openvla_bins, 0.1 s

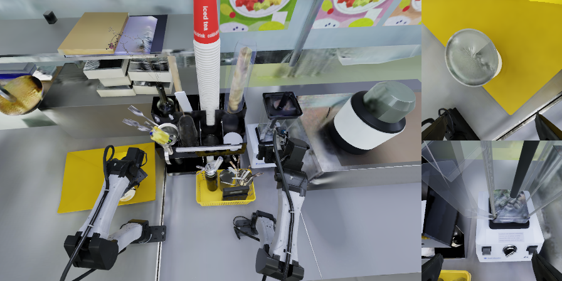R 256 24 755, -2 -40 91, 100 -4 1, 92. L -372 198 812, -41 39 83, 60 -57 56, 92. Camera 974, -1 -53 -85

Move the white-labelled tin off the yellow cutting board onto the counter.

128 128 128 128 128 128 255 128 132 131 135 117 124 255
